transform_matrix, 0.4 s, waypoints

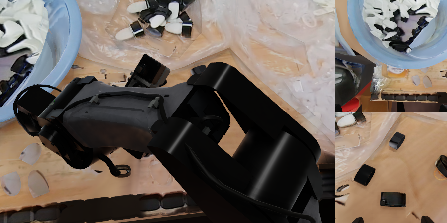R 336 -33 46, 56 -56 -61, -69 -72 2, 55. L 274 282 310, 44 2 -90, 3 -100 -1, 92. Camera 2 3 699, 45 -9 -89, -11 -99 4
right matrix: 0.450 -0.694 0.562 0.336 -0.407 -0.720 -0.562 -0.033 0.795 0.024 -0.606 0.046; gripper: 0.055
left matrix: 0.897 0.026 0.442 0.274 0.020 -1.000 0.019 0.282 0.442 -0.009 -0.897 0.310; gripper: 0.092

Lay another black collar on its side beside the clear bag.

right matrix: 0.360 -0.742 0.566 0.341 -0.379 -0.670 -0.638 -0.039 0.853 0.015 -0.522 0.043; gripper: 0.056
left matrix: 0.897 0.026 0.442 0.274 0.020 -1.000 0.019 0.281 0.442 -0.009 -0.897 0.310
